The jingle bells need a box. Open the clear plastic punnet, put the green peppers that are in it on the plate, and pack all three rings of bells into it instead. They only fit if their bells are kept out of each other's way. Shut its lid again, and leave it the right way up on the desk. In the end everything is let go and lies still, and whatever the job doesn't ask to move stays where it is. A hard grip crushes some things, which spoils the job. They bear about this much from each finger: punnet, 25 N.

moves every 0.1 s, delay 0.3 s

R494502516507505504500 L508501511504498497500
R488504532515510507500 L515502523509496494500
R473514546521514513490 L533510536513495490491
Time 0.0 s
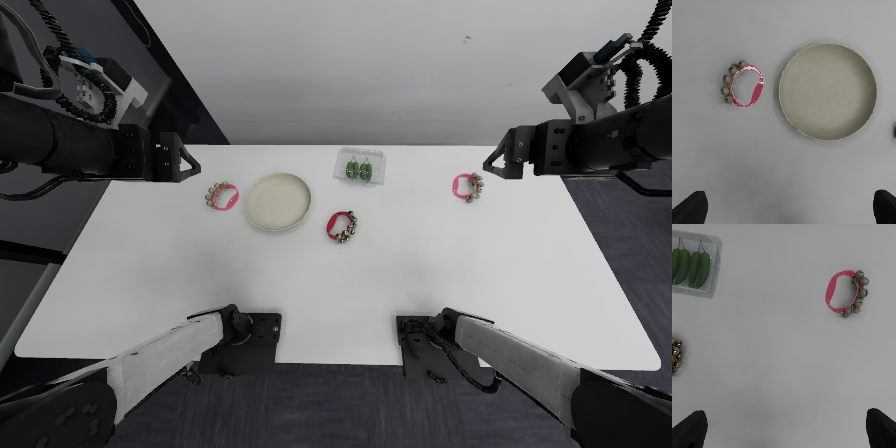C566 R575564302500589546600500499094 L427564303501589546600500498094

R462516553526516517490 L548514544517495486491
R455517555528516521495 L559515547519496484495
R454516557529516523500 L561511550521496482500
R454516557527515526492 L563509551521496480500
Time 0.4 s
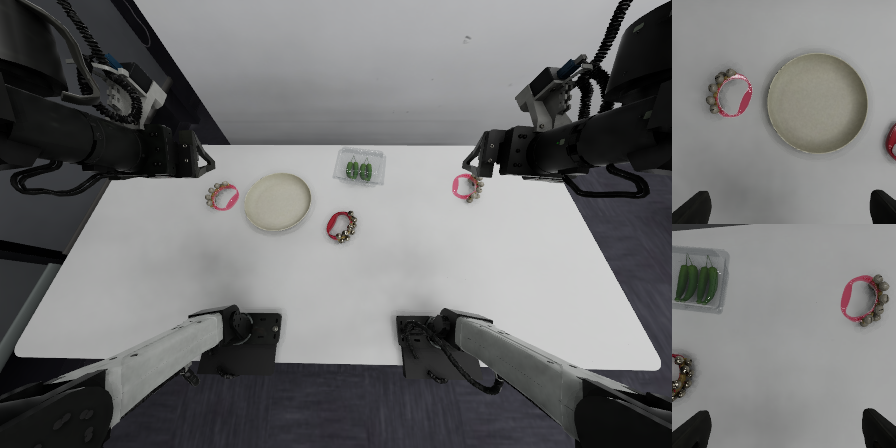C566 R569573309496586551599508494087 L433569309505587548600495498088

R454514557526513528492 L565509551520497479500
R458513553523511527495 L567512551517499477491
R459517550519509525500 L568516552513501476491
R468519536512506519500 L568520551510502475495
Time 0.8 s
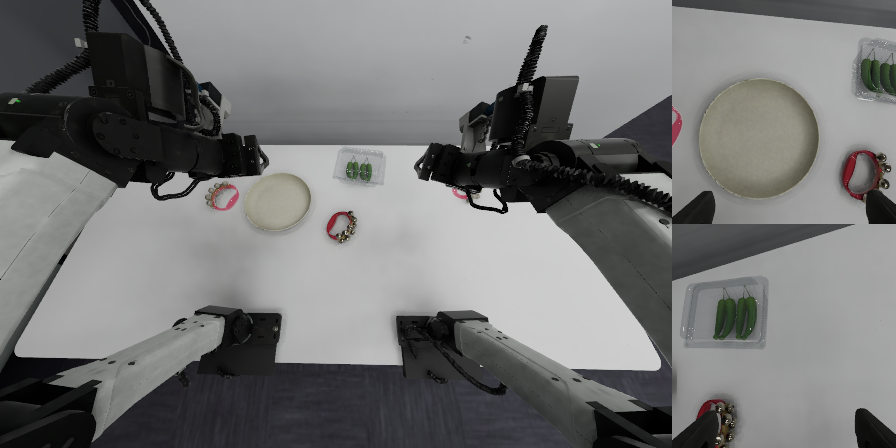C566 R553589321486576564595529486079 L454580320519580557598480495086

R475518523508504513500 L569520548509504475500
R485503516507503509500 L563518540508504477500
R491493512507502506500 L556516534507504480500
R496489511506502504500 L541511524505503485500
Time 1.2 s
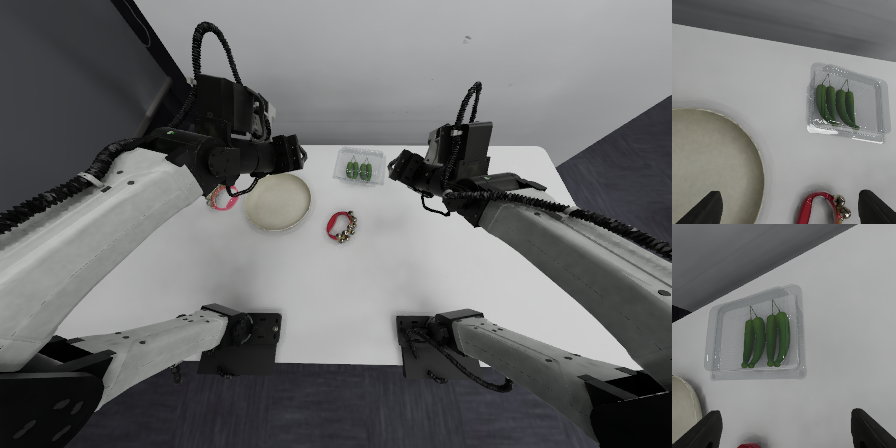C566 R541603330478567571586547482076 L474591333534571561593463492077

R497491508505501503500 L530509516503503490500
R497493506504501502500 L519502509502502493500
R497494505503500502500 L513498506502502495500
R498496504 L510496504502502495500
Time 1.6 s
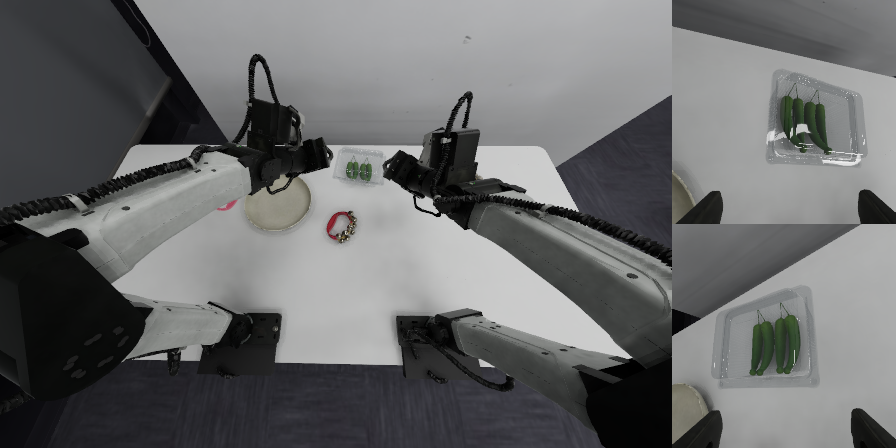C566 R539604332476564573584552482076 L489602342546564561586450488077

R498498503 L508495503502502496500
R499499502 L508496503502502496500
L507497502502501497500
L506498502
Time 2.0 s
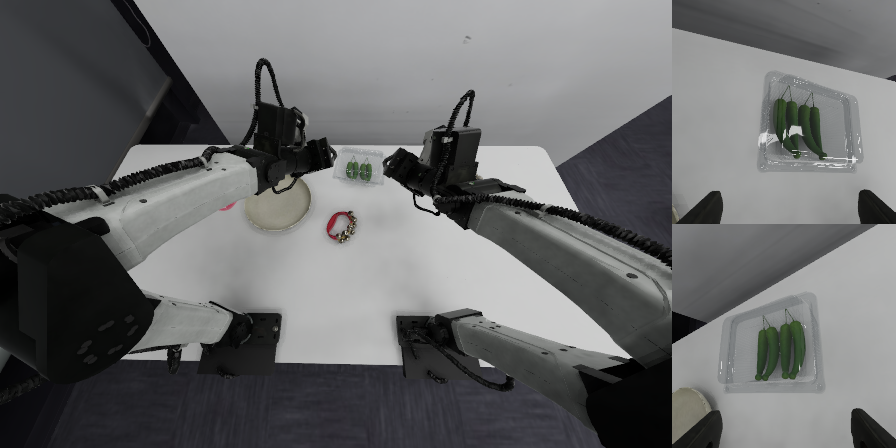C566 R539602333476562575583553483076 L491602343547563561585449488077

L504500501
L503501500
L501502499
L500502499
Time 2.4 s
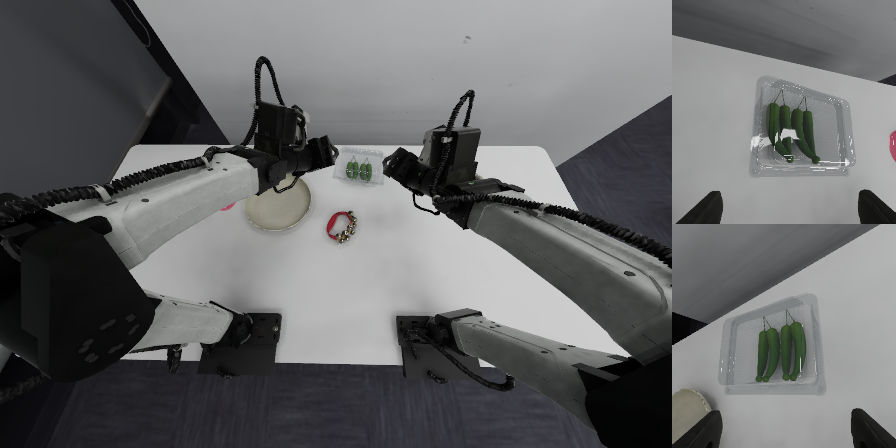C566 R539602334476562575583553483076 L492601343549561562584447486077

L499502499
L499502499
L499502499
hold
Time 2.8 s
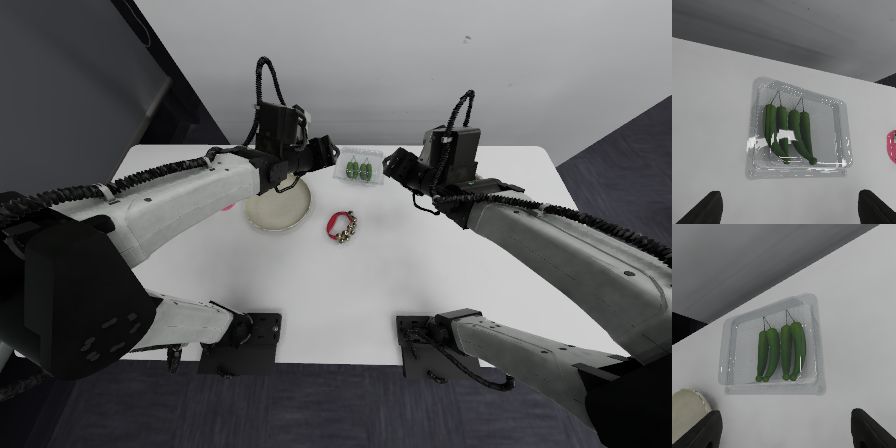C566 R539603334476562575583553483076 L493601344550560562583446486077

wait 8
R496501510502501500500 L506504507
R492504519503501501500 L513508514502499499500
R487511528503502501500 L522515520
R483514533504501501500 L528514526503499499500
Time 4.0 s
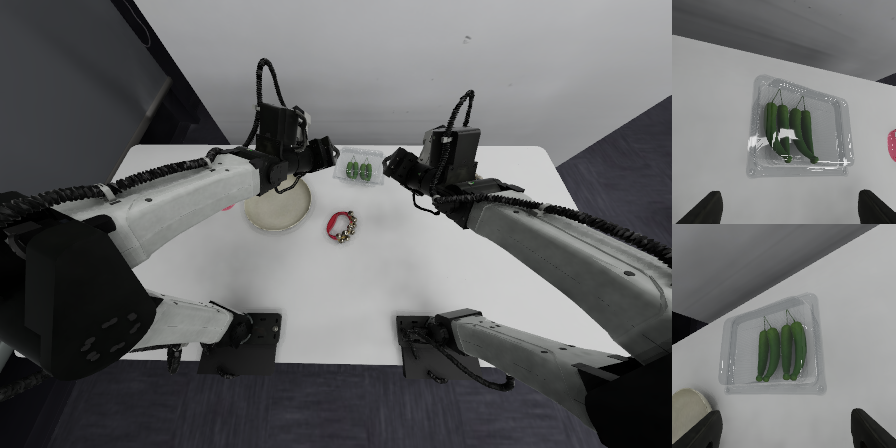C566 R539603334476562575583553483076 L493602343550561562583446486077

R485513530504502500500 L527506527505499499500
R489510526505502500500 L523499529507498498500
R494508520505503500500 L516497525507497498500
R496508517505503500500 L512498522506497498500
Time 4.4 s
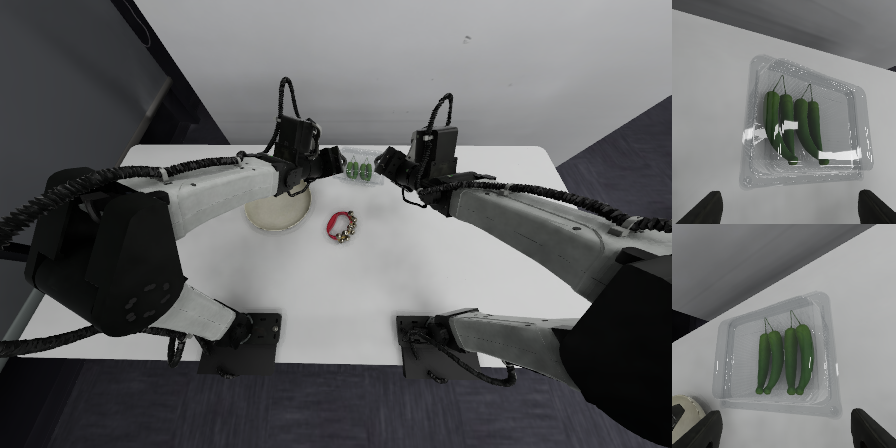C566 R534609341474563573583554484076 L499612345551564558583446487077

R497511513503503500500 L509502518505497499500
R497514510502502499500 L508504516504498500500
R498508507502502499500 L507498514504498500500
R500502506502503499500 L505492513504498499500
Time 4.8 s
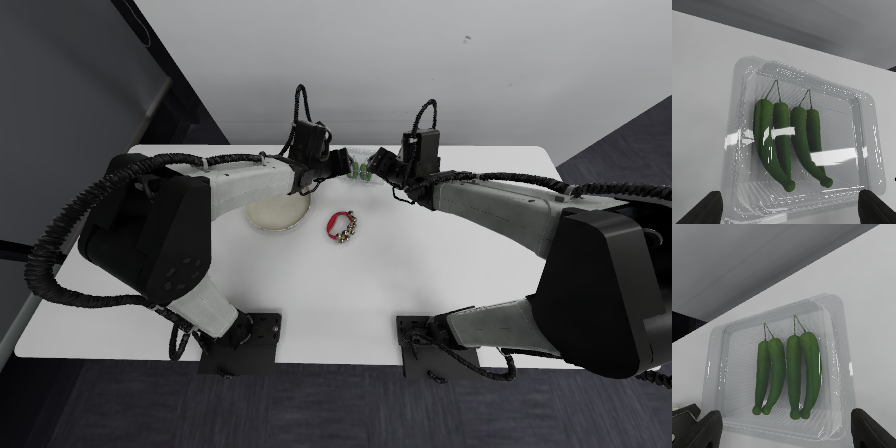C566 R531615346473562574583554484076 L504618349551563558583446486077

R501497505503503499495 L503489512504498499495
R501496504503503499495 L503489511504498500495
R502498504502503499494 L503489511504498500494
R502498503502502499494 L503489511504498500494
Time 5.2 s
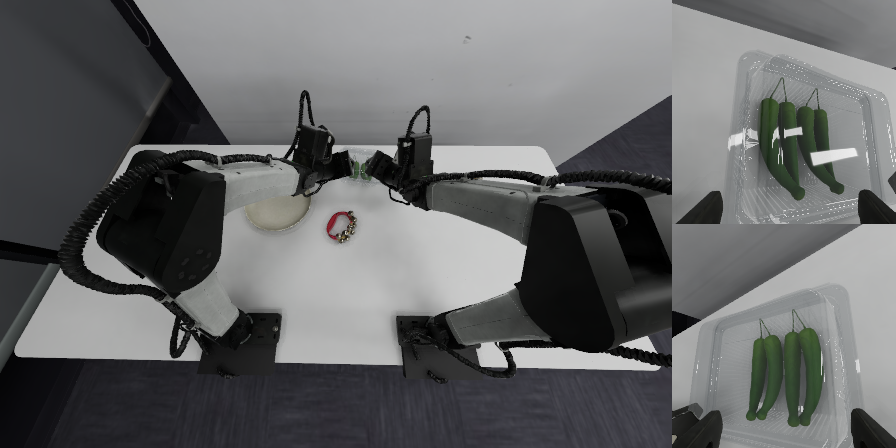C566 R530618347473563573583554484075 L505621350551563558583446486076

R502499502501502500494 L502491509503498500494
R501499502501501500494 L500494505502499500494
R501500501500501500494 L499498503501499500494
R500501500500500500494 L500500501500500500494
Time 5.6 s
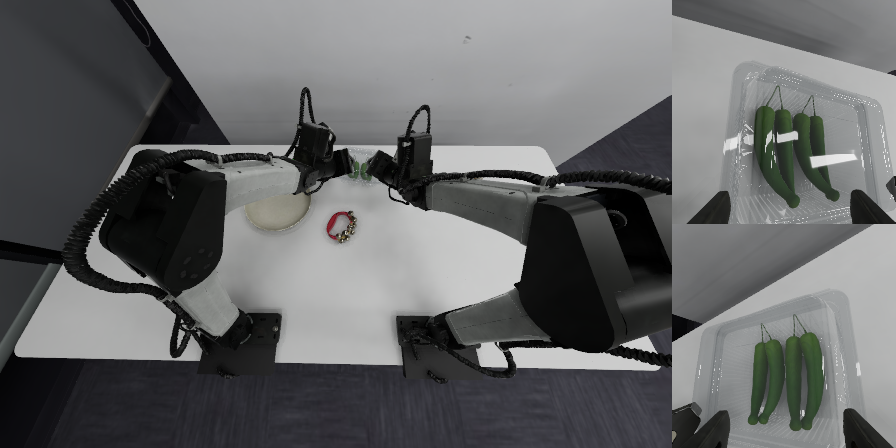C566 R531618348475562574583554484066 L506619352551562560583446485067

R499501500500500500494 L500500501500500500494
R499501500500500500494 L500500500500500500494
R499501499500500500494 L500500500500500500494
R498500499500499500494 L501499499500501499494
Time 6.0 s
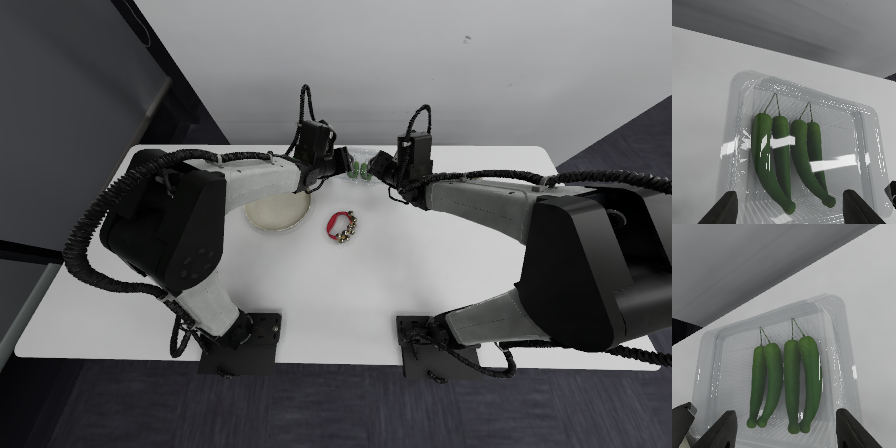C566 R531618348476561575583553483057 L506618353550561561583446486059

R498500499500499501494 L501499499500501499494
R497500499500498501494 L502499499500501499494
R496500499500498501494 L502499498500501499494
R496500499500498501494 L503499498500502499494
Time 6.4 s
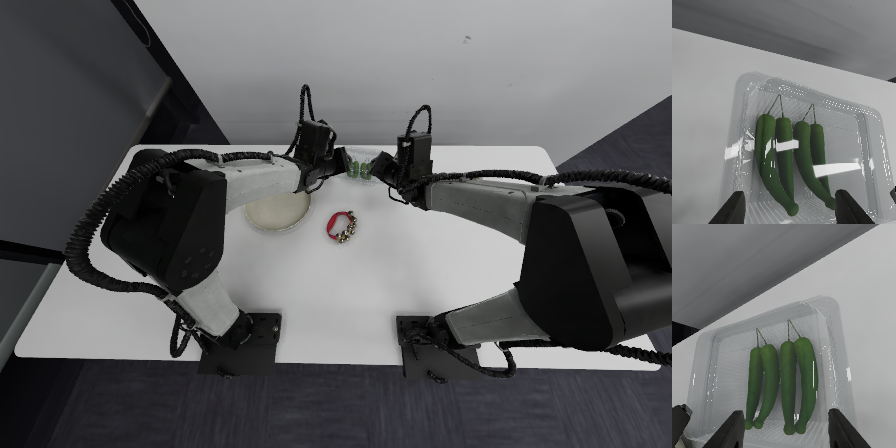C566 R532618348478561576583553482049 L505618353548561562584447487050

R496500499500498501494 L505499497500502499494
R496500498500498501495 L506499496499503499494
R496500498 L507499496499503498500
R495500498 L507499495499503498500
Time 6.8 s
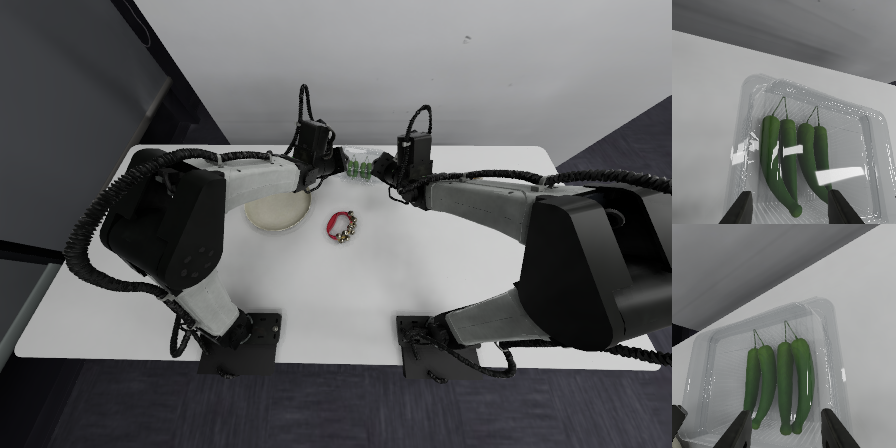C566 R532618348478561576583552481040 L504618354547562563584448488042

R495500498 L508499495499503498500
R495500498 L507499495499503498500
R495500498 L507499495499503498500
R496504494495498501500 L506502493496503499500
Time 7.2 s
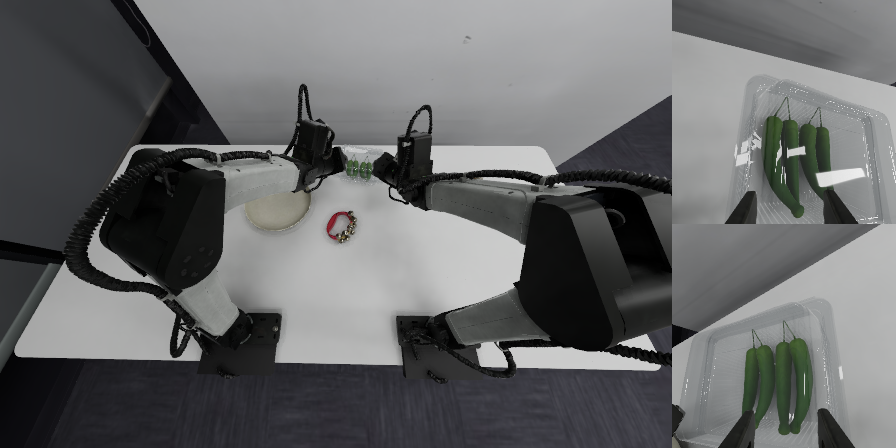C566 R532618348479561576583552481037 L504618354547562563585448488038

R496508490491497502500 L505504490493503500500
R497506486482497502500 L503502487488503502500
R497503483475497503500 L502498487484503503500
R498493485469498505500 L502490489480502503500
R498491483464499506500 L501487489477502503500
R497488486462499507500 L501487492475502503500
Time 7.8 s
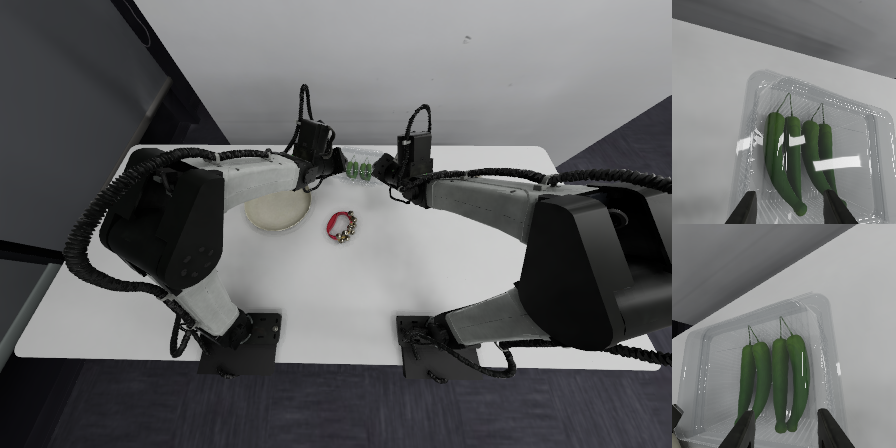C566 R532618347478568570583550477037 L504618353546566559586449491038

R497488485461499508500 L500490492473502504500
R497490489464499508500 L502493494475502503500
R496492491468499508500 L503496494477502503500
R495495491475499507500 L503500493482502502500
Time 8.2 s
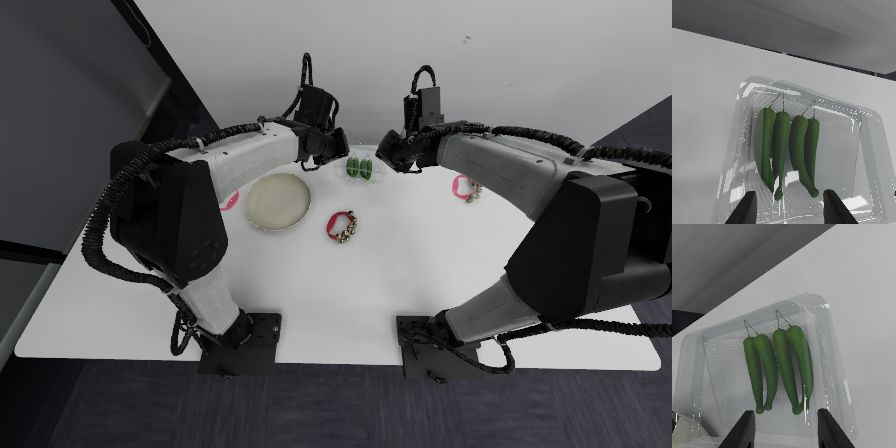C566 R533610352476580555581548466037 L505609357545574551586450497038

R493497491481499506500 L504503494486502501500
R493500487486498505517 L502507490489502500523
R494501487489498504517 L502507490491502500523
R500503485490498503517 L495508492492502501511
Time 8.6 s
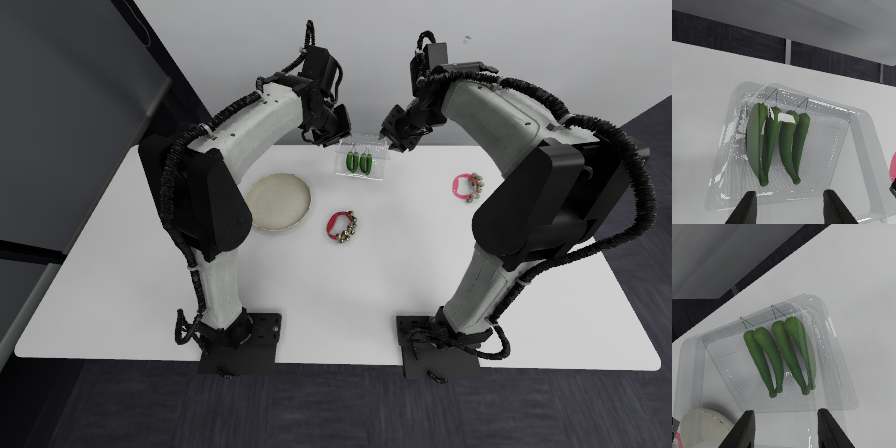C566 R535604358472588539579544457037 L506602363543579543587451503038

R508505486490499500508 L488508497494501502500
R523504488493501500500 L475505502497501502500
R537502491496503499500 L462503507500500502500
R538499488503511496500 L451493503508499501500
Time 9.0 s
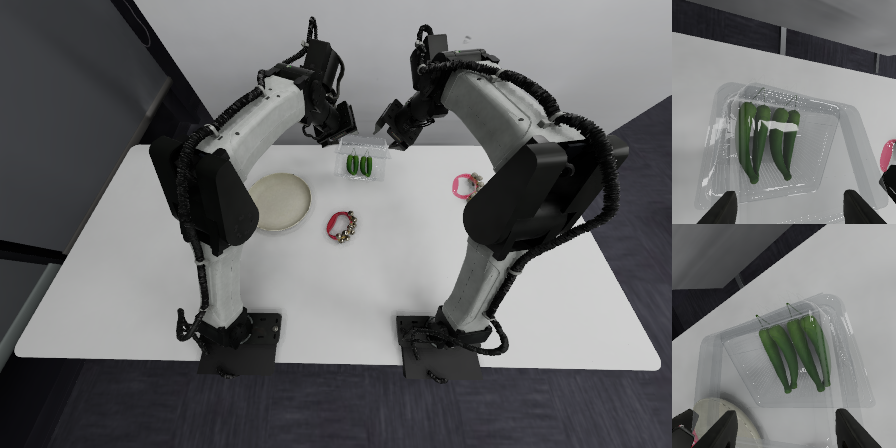C566 R533602359467588535577547457060 L508602362547580537586449502060

R538495486510519493500 L443484498515497501500
R531483478518528491500 L434470488522495501500
R527465482527535489500 L436449487530495499500
R512460482533539490500 L438453482533496499500
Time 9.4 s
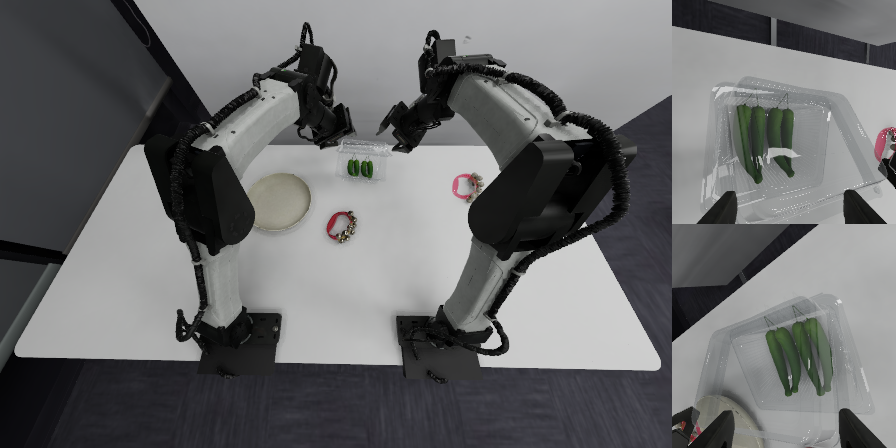C566 R536605357464587535575549455062 L505604359552579533583445500060

R502463484535542492500 L439469480533495501500
R500474491534542503500 L443494479523494504500
R504479498533541513500 L448510480514492505500
R511481503534542520500 L460506493510492506500
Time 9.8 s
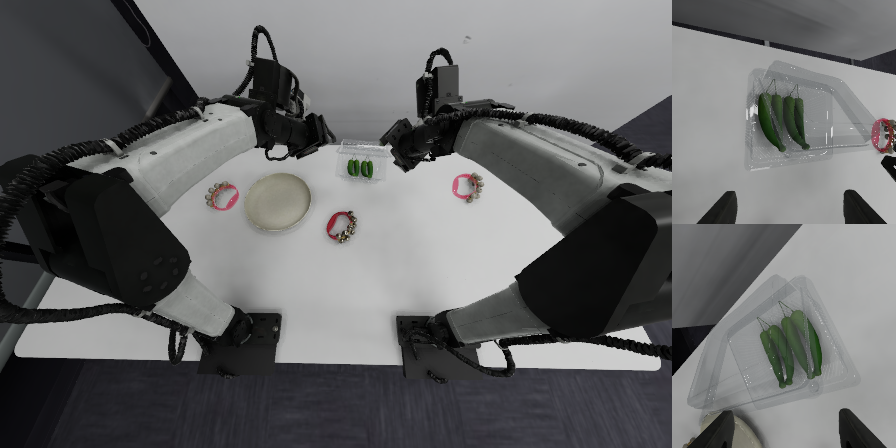C566 R534602346478579557566555450062 L491596349556567547580441489060

R513478504535542524500 L469500501507493506500
R509476503536541525500 L475493507507493506500
R507475503536540526500 L475494506506493506500
R507483503534539525500 L475496505505493506500
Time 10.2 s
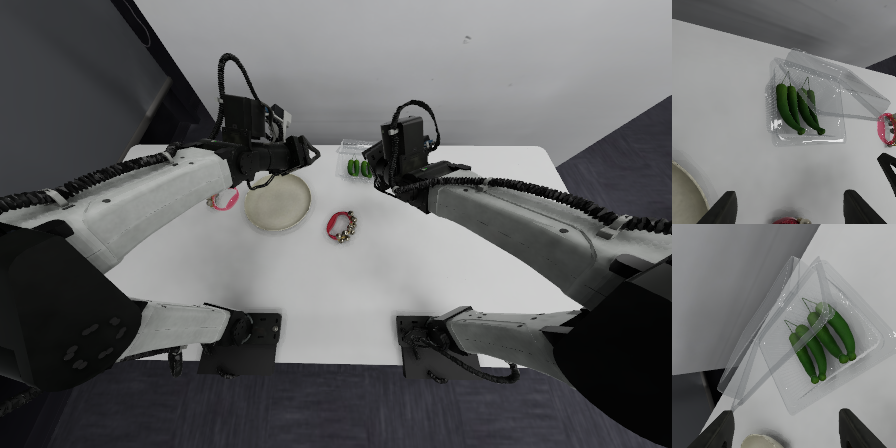C566 R525603340488560579545574451062 L482599341557562554579441484060

R507498501529538524500 L475497504504493506500
R508512498519532515500 L477498503503493506500
R509516497512525508500 L483502503502494505500
R519507499508521504500 L489505502500495504500
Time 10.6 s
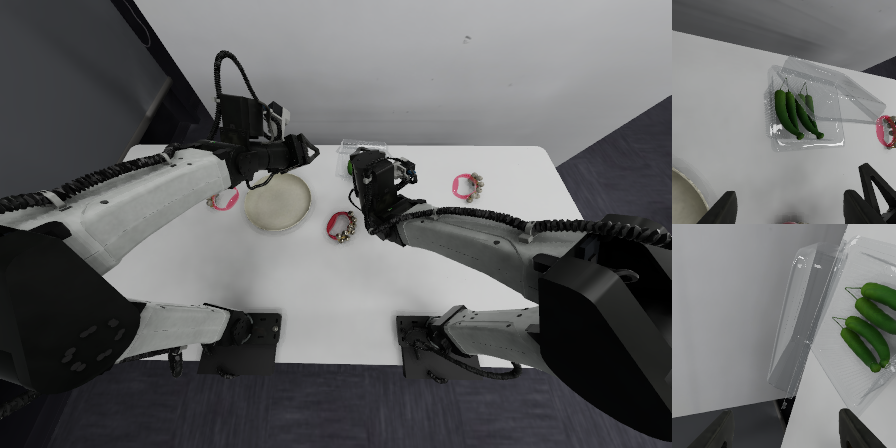C566 R515601340497532595513594469062 L481598342557560557579442482060

R526500501505518501500 L494506501499497503500
R529495501504516499500 L496503501
R527497501502515498500 L498502500
R527500500500514497500
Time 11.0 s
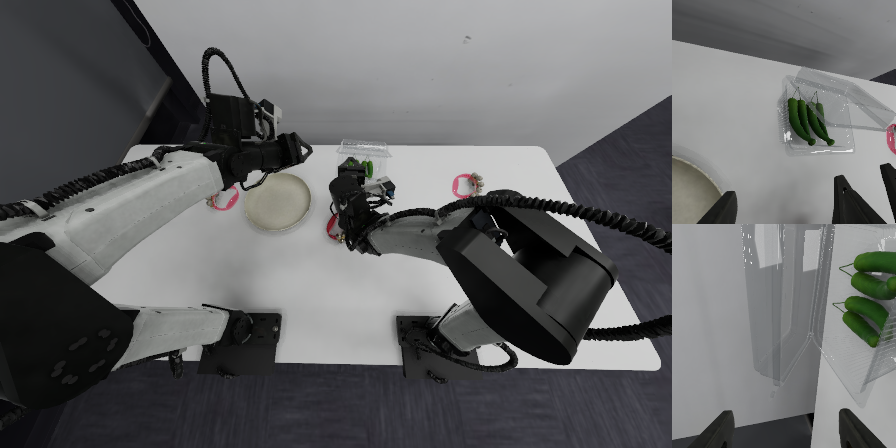C566 R509607339505522598500598478062 L476597342552560561582445484060

R526502500499513496500
R523503500499511496500
R519503499499509496500
R516504499499507496500
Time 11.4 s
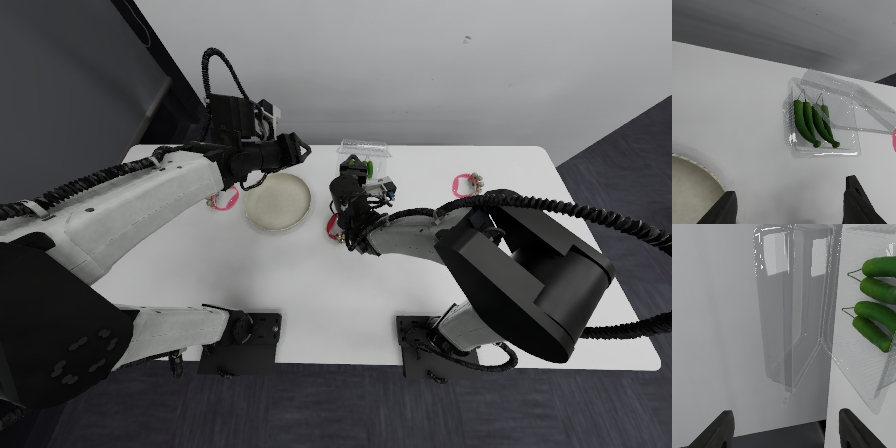C566 R511605339509519598496598482062 L476597343550561562583447485060

R512504499498505497500
R507505499498503497500
R504504499498501498500
R501503499
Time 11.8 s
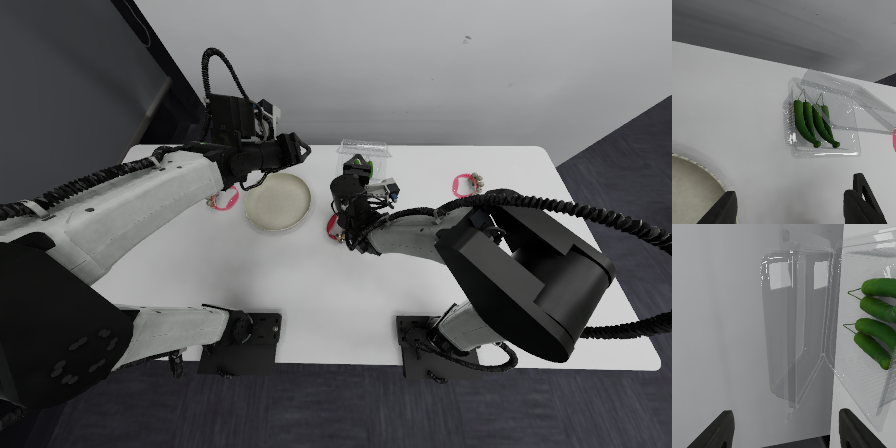C566 R514605339515517597496598483062 L476597343550561562583447485060

R500502499
hold
hold
hold
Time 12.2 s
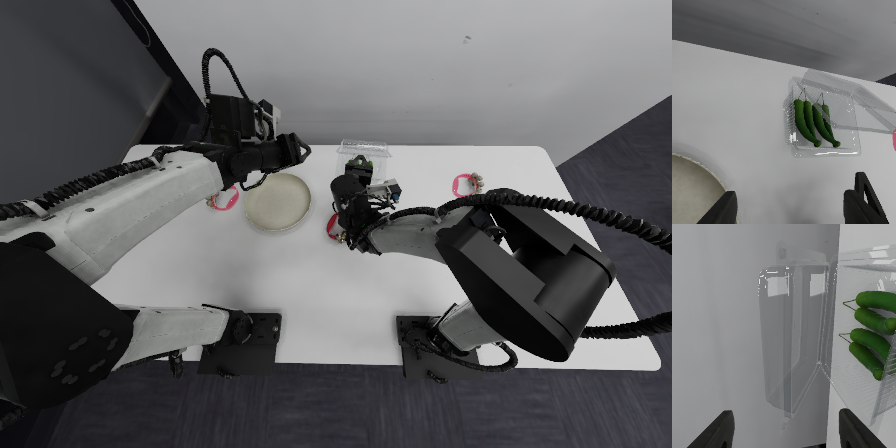C566 R516606339518518597498598482062 L476597343550561561583447485060

hold
hold
hold
hold
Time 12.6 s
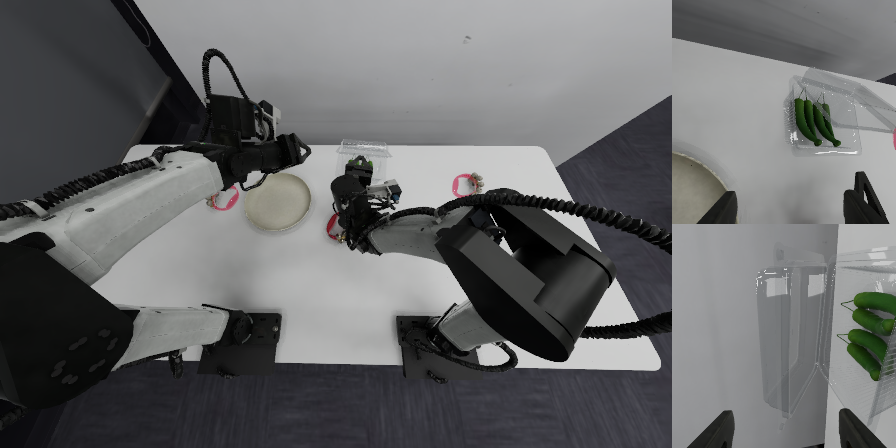C566 R516606339518519597498598481062 L476598342550561561583447485060

R498498512500496500500
R498497523500492499500
R500496533500492499500
R499495540500492500500
R495495541502494500500
R495496539502495500500
R494494527504497499495
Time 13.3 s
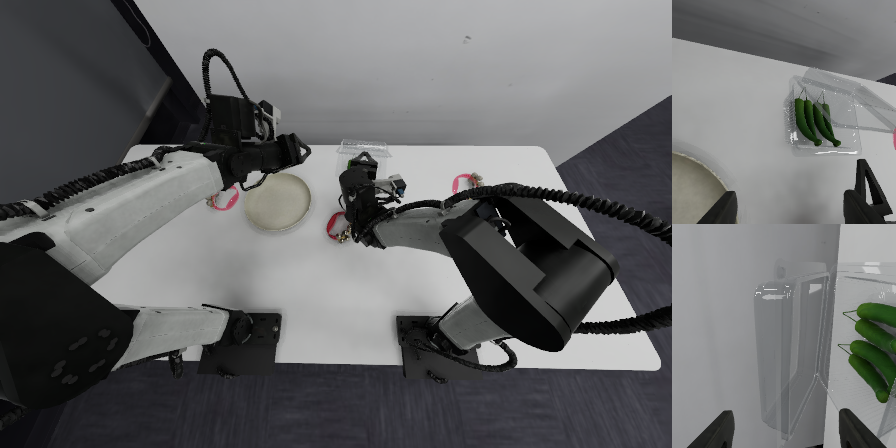C566 R519607344516520597499598480062 L476598342550561561583447485060

R493487516506497499495
R491480508508497499494
R490474506511497500494
R491475513513497500494
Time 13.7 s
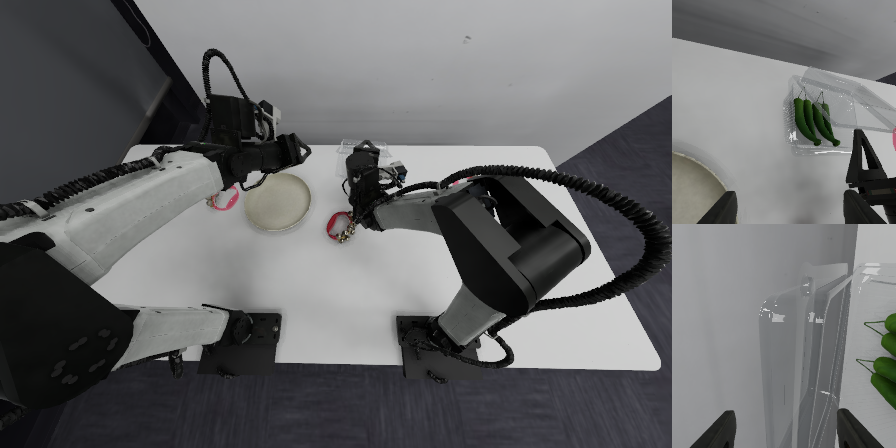C566 R521607354515520597499598480059 L476598342550561561583446485060

R492478519515497500494
R493483527512497500494
R495485532508497500494
R496479533507497501494
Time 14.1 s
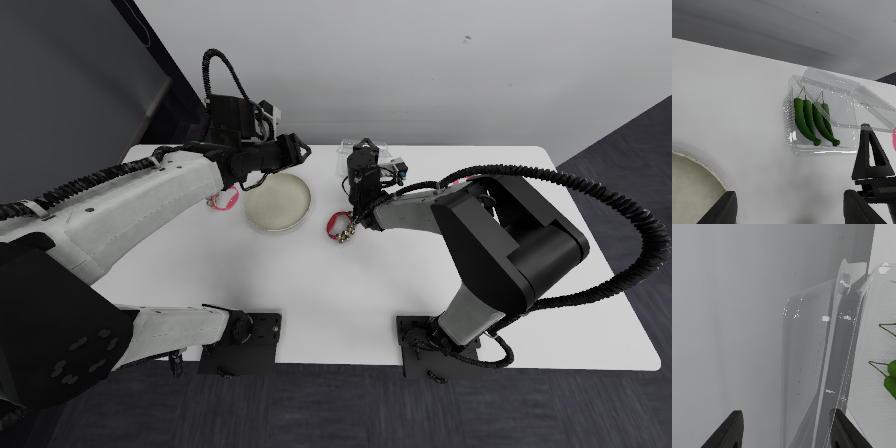C566 R520604355515515598501599485050 L476598342550561561583446485060

R496476533506497501494
R496480530504497500494
R496484528503498500494
R495491520502497499494
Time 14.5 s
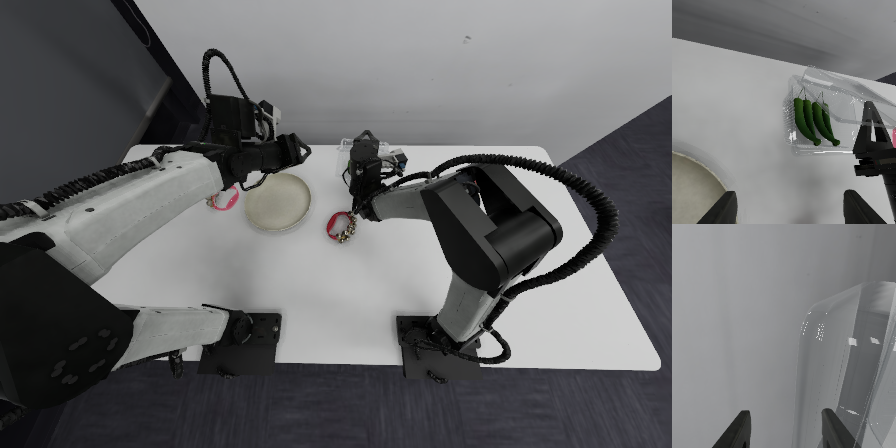C566 R522601363515509598501600491041 L476598342550561561583446485060

R494496513501497499494
R493500508500497498494
R493500507501497498494
R493499508501498499494
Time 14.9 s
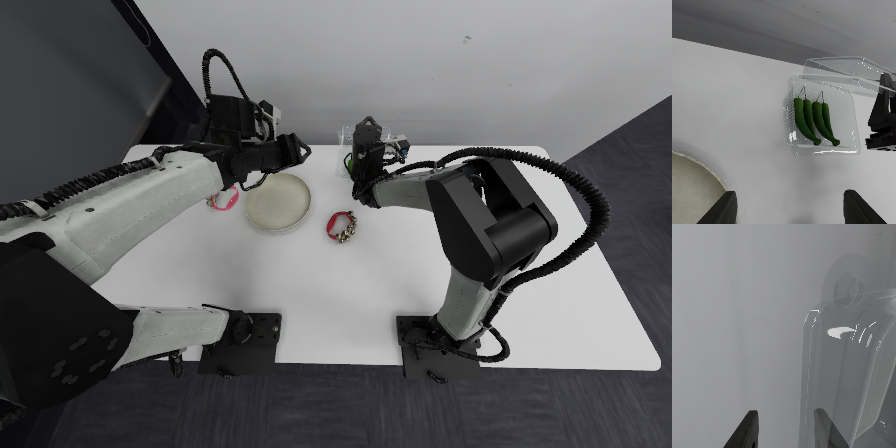C566 R523596369516506599499600494032 L476598342550561561583446485060

R493499507501498499494
R495497506502498499494
R497498503501498499494
R498497502501499500494
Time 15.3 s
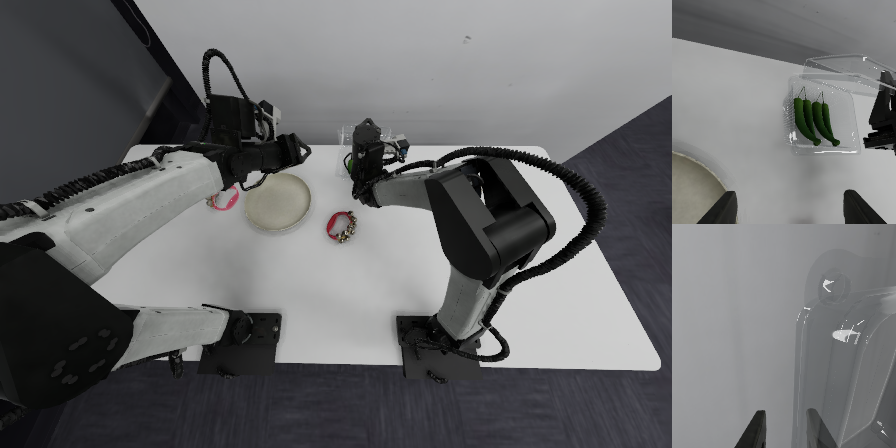C566 R522596370515507599500600493023 L476598342550561561583446485060

R499496502502500501494
R500496501501500501494
R501498500501500501495
R501498500
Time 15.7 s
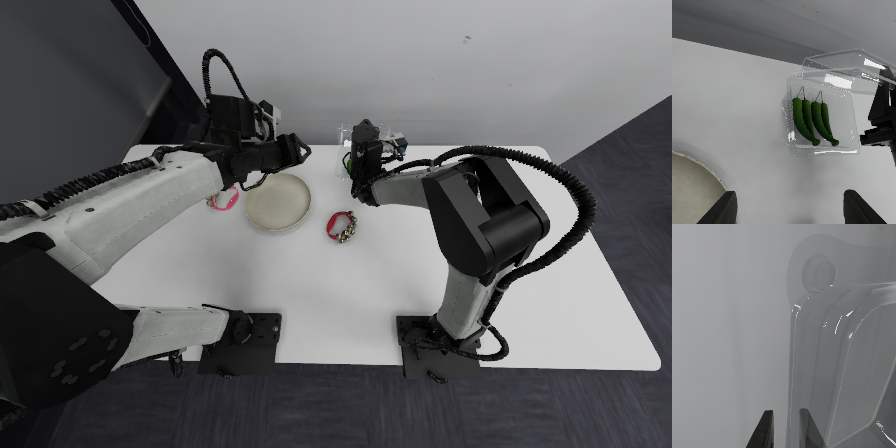C566 R521596371513506599501600493013 L476598342550561561583446485060

R501498500
hold
hold
hold
